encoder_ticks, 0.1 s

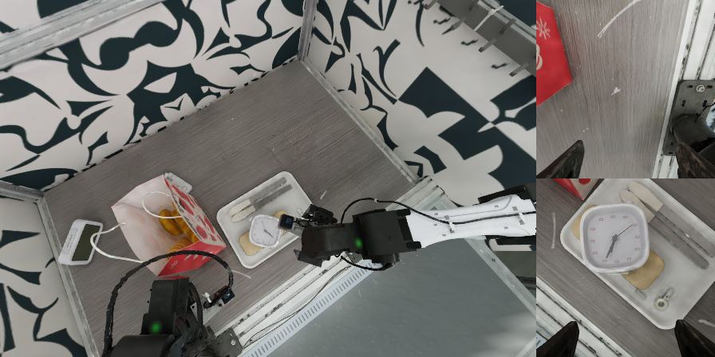R joints 63 59 50 -55 9 21, 135 -102 143, 33 30 -89, 64 -77 -2, 91. L joints -33 63 56 -83 0 57, 126 225 134, 0 0 -100, -100 0 0, 81. Camera 149 -1 750, 26 -18 -95, -56 -83 0
2767,2723,2617,1423,2155,2288,91,1675,2760,2680,1106,2046,2696,81

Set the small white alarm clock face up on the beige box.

2763,2706,2645,1344,2152,2285,92,1675,2760,2680,1106,2046,2696,82
